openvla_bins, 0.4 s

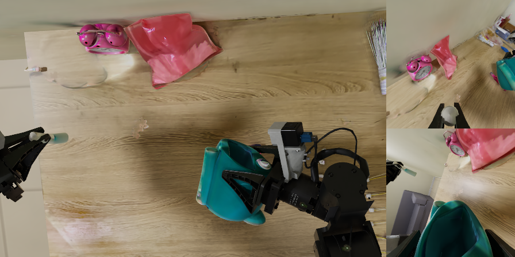R 81 61 674, -85 -37 39, 53 -45 72, 81. L -238 14 599, 72 -60 35, 68 70 -20, 13. Camera 809, -5 13 -99

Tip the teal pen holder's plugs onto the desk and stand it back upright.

86 118 129 179 135 106 205 128 128 128 128 128 128 0
